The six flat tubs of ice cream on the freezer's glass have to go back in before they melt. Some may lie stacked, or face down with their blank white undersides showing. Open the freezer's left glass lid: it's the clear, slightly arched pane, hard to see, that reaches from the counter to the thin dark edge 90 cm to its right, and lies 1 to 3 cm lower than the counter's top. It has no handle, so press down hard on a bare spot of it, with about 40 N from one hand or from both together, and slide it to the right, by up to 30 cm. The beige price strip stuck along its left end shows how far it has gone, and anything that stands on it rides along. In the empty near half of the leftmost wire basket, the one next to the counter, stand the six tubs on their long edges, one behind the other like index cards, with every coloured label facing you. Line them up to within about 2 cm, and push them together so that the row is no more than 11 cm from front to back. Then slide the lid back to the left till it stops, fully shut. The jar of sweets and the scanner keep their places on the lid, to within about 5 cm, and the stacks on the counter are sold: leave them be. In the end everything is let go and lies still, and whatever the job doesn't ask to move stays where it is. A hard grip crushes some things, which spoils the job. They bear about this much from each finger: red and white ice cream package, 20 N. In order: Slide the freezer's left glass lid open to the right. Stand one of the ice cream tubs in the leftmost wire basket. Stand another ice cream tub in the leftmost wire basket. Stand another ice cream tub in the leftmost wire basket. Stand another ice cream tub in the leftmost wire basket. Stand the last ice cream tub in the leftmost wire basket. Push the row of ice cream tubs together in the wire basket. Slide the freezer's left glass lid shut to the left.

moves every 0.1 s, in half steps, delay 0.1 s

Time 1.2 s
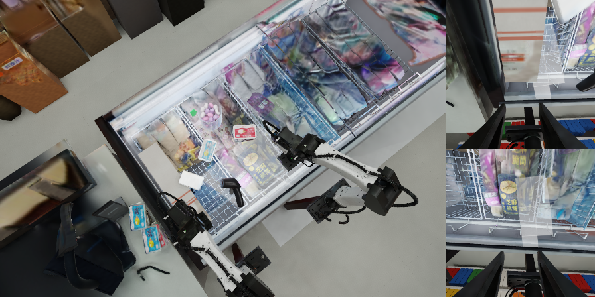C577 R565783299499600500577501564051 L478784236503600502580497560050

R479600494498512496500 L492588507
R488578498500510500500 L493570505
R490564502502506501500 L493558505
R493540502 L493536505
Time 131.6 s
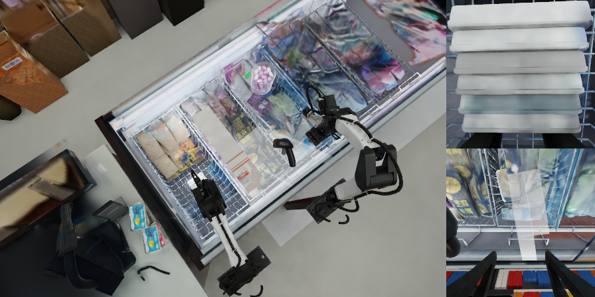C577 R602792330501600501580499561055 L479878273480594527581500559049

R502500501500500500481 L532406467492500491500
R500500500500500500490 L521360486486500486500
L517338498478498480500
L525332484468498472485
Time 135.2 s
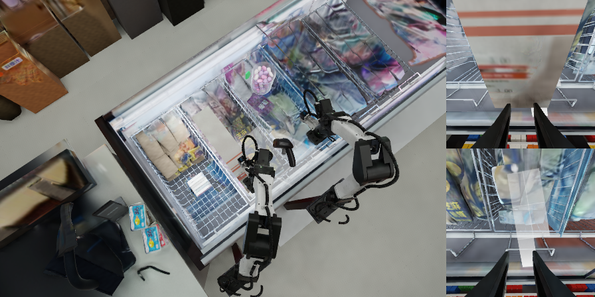C577 R602802330501600501580499561036 L535801280501600499580500560035

hold
L498498503
L499498504
L499498504
L499498504
L499498504
L499498504
L499498504
L499498504
L499498504
L500498503
L500498503
R500506497 L500504503
R500518497 L500514503
R501524496 L499524502
R500528500 L500530500
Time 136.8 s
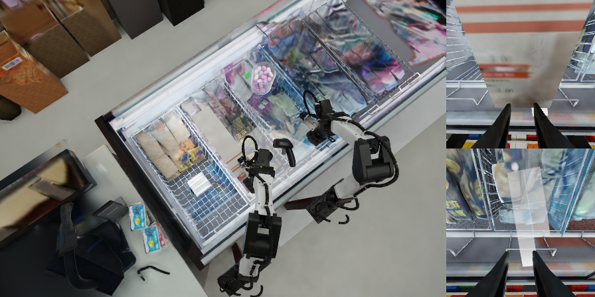C577 R603803329501600500579499561036 L535803279500600498580501560035

R500532500 L500530500
R501544496 L500536497
R499556494 L499548492
R499560494 L498556490
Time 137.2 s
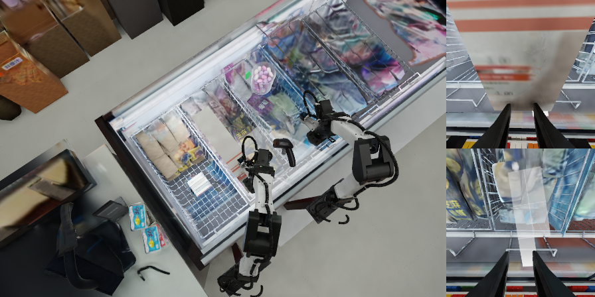C577 R603803329501600500579500561036 L535803279500600498580501560034

R500560497 L498560490
R498558499 L498566490
R498554499 L498568490
R498554499 L498572490
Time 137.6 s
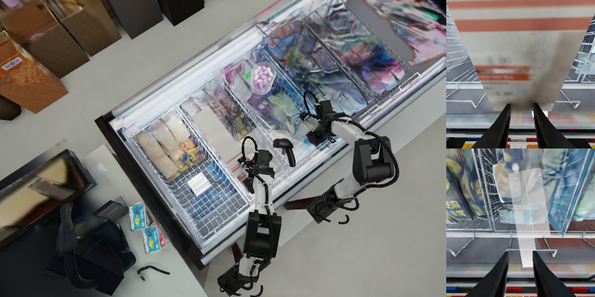C577 R603803329500600500579500561036 L535803279501600499580500560034

R498554499 L498572490
R498554499 L498574490
R498554499 L499578492
R498554499 L499580492
R498554499 L498582490
R498554499 L498584490
R498554499 L499584492
R498554499 L498586493
R498554499 L498586493
R498554499 L498588493
R498554499 L499588494
R498554499 L499590494
R497554498 L495590493
R495554496 L492590491
R492554494500502500500 L489590488
R489554491 L487592484498502503500
R486554489 L481592479
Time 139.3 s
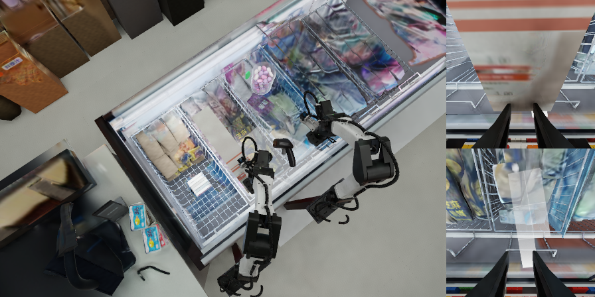C577 R603803329500600501579500561036 L535803279501600500580499560034

R481554485 L476594476
R477556481499502502500 L470594471
R472556478 L465596467495502503500
R467556474 L459594462493500505500
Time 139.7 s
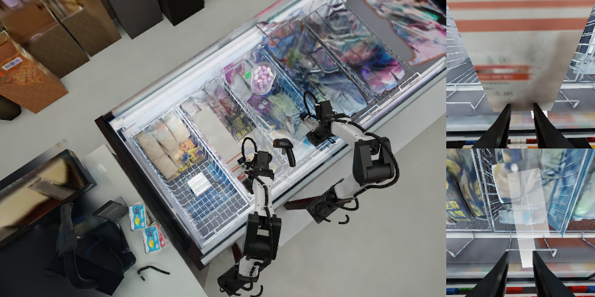C577 R602803329501600502580498561036 L535803279503600503580496560034

R463558470 L454594458492500507500
R456558465495502506500 L447594455490500510500
R450558460494502511500 L440596450488500511500
R442558454492502514500 L433598443486500514500
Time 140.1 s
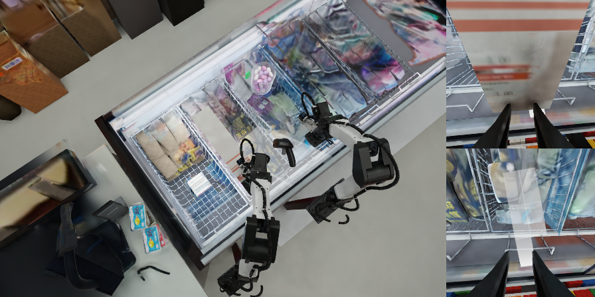C577 R602803329507600505580491560035 L535803279507600506580491559034

R434558448490500515500 L425598437485500516500
R427558441488500518500 L417600431484498520500
R431558445485500522500 L420598433483498522500
R428558443484500523500 L417598431482498526500
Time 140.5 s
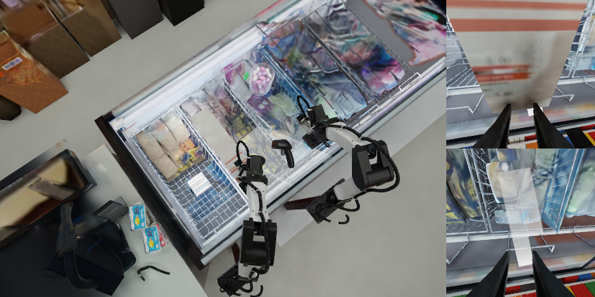C577 R600803327511599508579487560035 L533803277511599507580487559034

R422558440484502523500 L415598430482500526500
R428556443486502524500 L418596432482500526500
R423554439484502526500 L414594428482500526500
R418554437483502527500 L411594426482500526500
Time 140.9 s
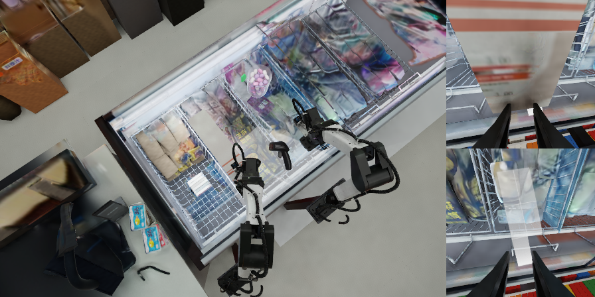C577 R597803325512599509579485560035 L530803275512599507580486559034

R424554442483502527500 L417592431482500526500
R421552439482502526500 L414590428482500526500
R418552437483502527500 L411588426483500527500
R411550432483502527500 L404586421483500527500
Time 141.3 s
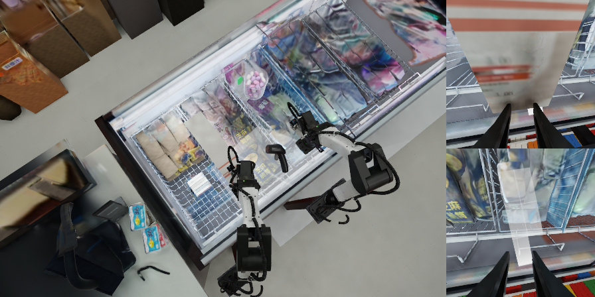C577 R593803322512599508579485560035 L526803272512599507580486559034

R405550427483502527500 L399584419483500527500
R418550437483504527500 L412584427483500527500
R419548438483506527500 L414582428483502527500
R418548437484506526500 L412578427485504529500
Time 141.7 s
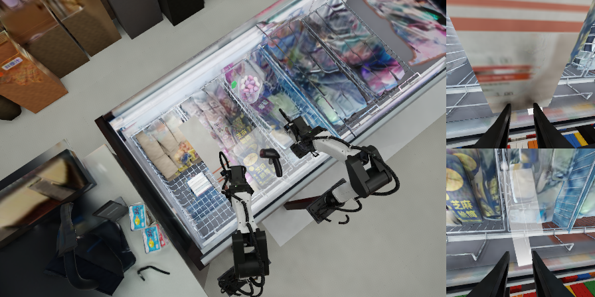C577 R586803317511599508578487561035 L519803267512599506578487561034

R413546433486506524500 L408576423486504527500
R407546428484504523500 L400574420486502527500
R405544427484504523500 L397574418484502526500
R405544427484506523500 L400570417484504526500
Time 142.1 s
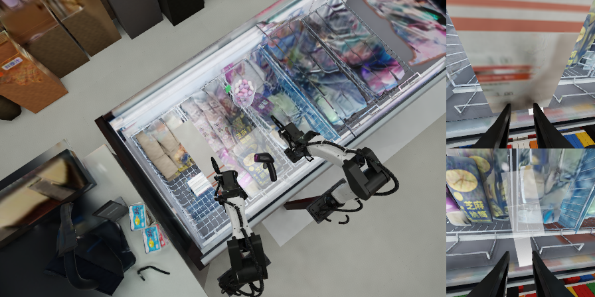C577 R579803312510599509577487562035 L512803262512599506578487561034

R408546426485508522500 L403568420487506526500
R411548426484510520500 L406566422487508526500
R412548427483510517500 L408564423487508526500
R414548428482510516500 L411564426487508526500
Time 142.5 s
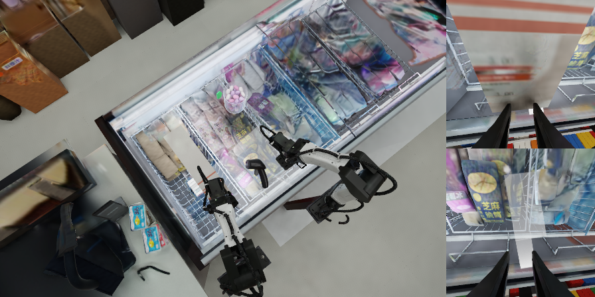C577 R569803305507599509577489562035 L503803255511599505577488562034

R414548428483508515500 L412562427488508524500
R415546430483508515500 L414558428488510524500
R415546430484508513500 L415556430490510522500
R420546433484508513500 L420556433490510522500
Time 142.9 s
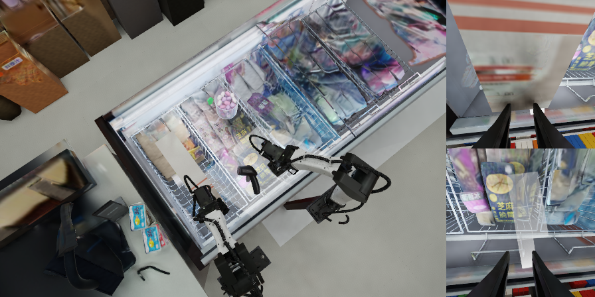C577 R560803298506600508577491563035 L493803248510599504577489563034

R423548436486510512500 L423554436491510521500
R429548441488510511500 L431554442492510519500
R437548447490508510500 L437552447493510518500
R453550460491508508500 L454552458493510518500
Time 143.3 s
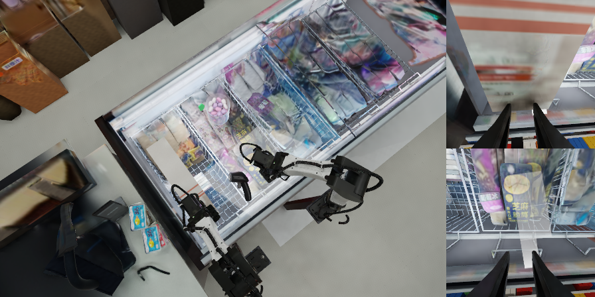C577 R551803291503600506578494563035 L484803241507600503577492563034

R460550463491508505500 L460552463493510515500
R465552467493508505500 L465552467494510513500
R467552471495506503500 L468554472497508510500
R468554472495504503500 L470554471497506510500
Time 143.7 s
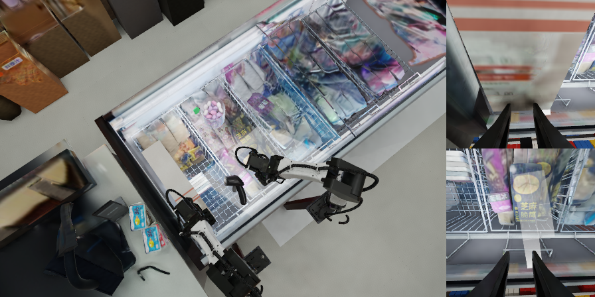C577 R547803288502600504579496562035 L481803238505600502579495561034

R470556473495504503500 L471554472495504509500
R472556475495504503500 L476556473495504509500
R473556476496504502500 L477556474495504509500
R473556476496504502500 L478558473495504506500
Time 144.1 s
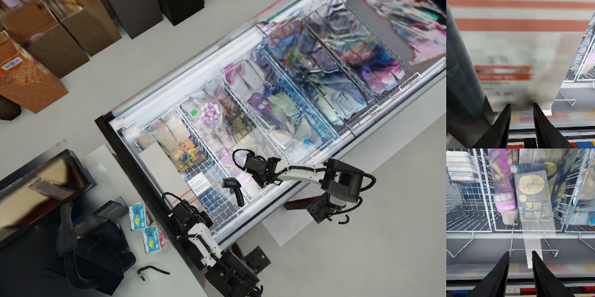C577 R545803286501600503579497562035 L478803236504600502579496561034

R476556478 L482558475495504506500
R476556478 L479556475495502506500
R476556478 L479556475494502508500
R478556480 L479556475493502509500
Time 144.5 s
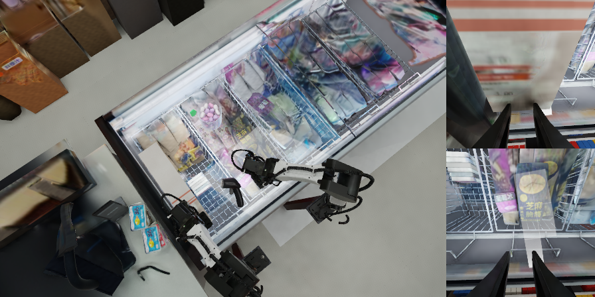C577 R544803286502600503580497560035 L478803236506600503580493560034

R481558479 L479556475493502509500
R481556479 L479554475491500511500
R481558479 L479554475491500511500
R481558479 L479552475491500511500
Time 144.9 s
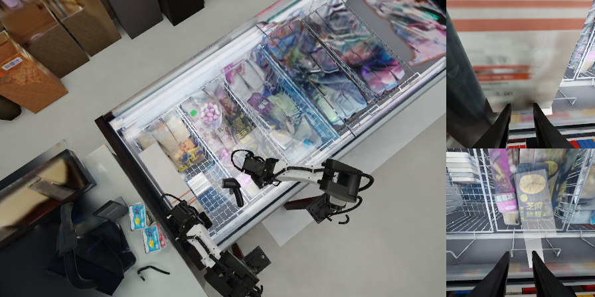C577 R544803286502600503580497560035 L478803236506600503580493559034

R481560479 L479552475491500511500
R481560479 L479552475491500511500
R481560479 L479550475491500511500
R481560479 L479550475491500511500
R481562479 L479550475491500511500
R481562479 L479550475491500511500
R481528479 L479516475491500511500
R481494479 L479482475491500511500
R481442479 L480432474491500511500
R485394480 L482380481493500509500
R484352488 L485342490498502509500
R492330491 L493334487498502509500
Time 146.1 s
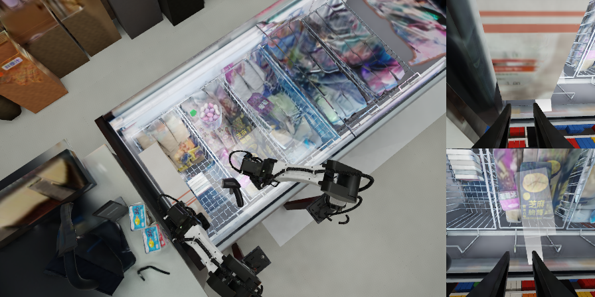C577 R541795285501600502579498561035 L474790236502600503580497560034

R506356487 L510376475493502502500
R519392482497504495500 L520414465490502497500
R526436480495504491500 L519452467490502497500
R521458481495504493500 L513470474492502501500
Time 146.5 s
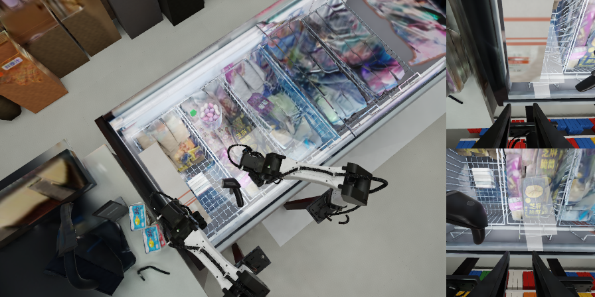C577 R540779285500600502579499561035 L475775236503600501579496561034

R512468484 L504478483496502505500
R503470487 L497478488499502507500
R499470489 L493480492501502508500
R496470489501502506500 L492480494501502511500
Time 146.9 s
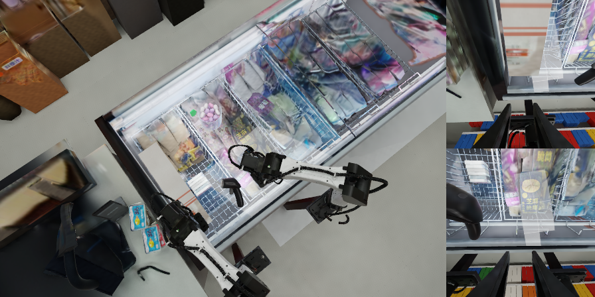C577 R542778284504600501579497561035 L476775234506600499579496561034

R495472491501502506500 L491482495502502510500
R495478493 L493486497502502507500
R498488499 L495494496
hold
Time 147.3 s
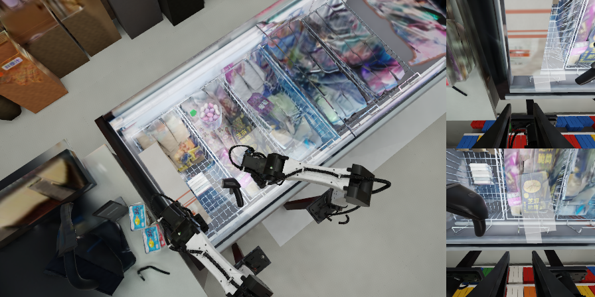C577 R541774283501600501580499560035 L475772233502600500580499560034

hold
hold
hold
hold
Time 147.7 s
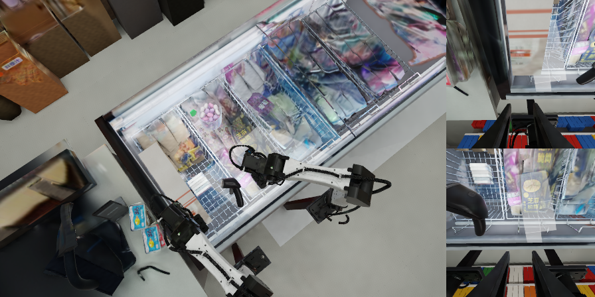C577 R541774283501600501580498560035 L475772233501600500580499560034

hold
hold
hold
hold
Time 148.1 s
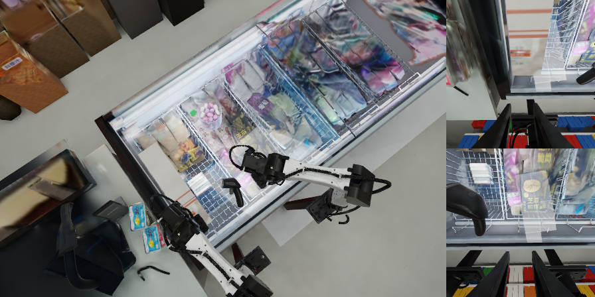C577 R541774283501600501580498560035 L475772233501600500580499560034

hold
hold
hold
hold
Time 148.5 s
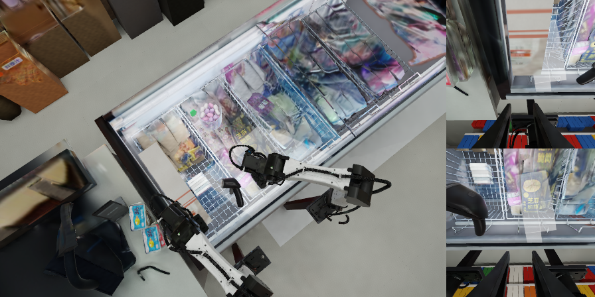C577 R541774283501600501580498560035 L475772233501600500580499560034

hold
hold
hold
hold
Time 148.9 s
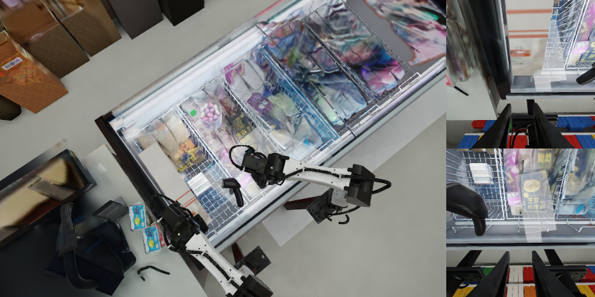C577 R541774283501600501580498560035 L475772233501600500580499560034

done
